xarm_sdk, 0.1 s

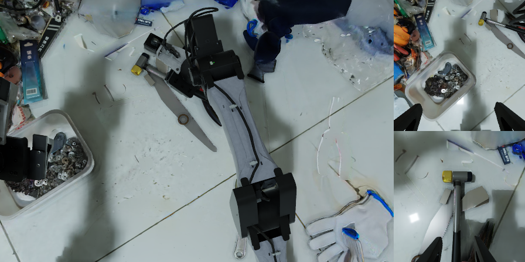R 518 61 84, 25 48 -84, 93 -37 6, 40. L 280 273 299, 46 0 -89, -2 -100 -1, 92. Camera 188 -31 887, 24 3 -97, 12 -99 0
right.set_servo_cartesian([518.4, 60.7, 83.8, 175.9, -32.8, 70.3])
right.set_gripper_position(370)
left.set_servo_cartesian([279.7, 272.9, 298.7, -179.2, -27.5, -1.4])
left.set_gripper_position(850)

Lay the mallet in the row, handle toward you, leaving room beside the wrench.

right.set_servo_cartesian([531.1, 73.5, 52.1, 173.9, -34.4, 71.4])
right.set_gripper_position(360)
left.set_servo_cartesian([279.6, 272.8, 298.8, -179.2, -27.5, -1.4])
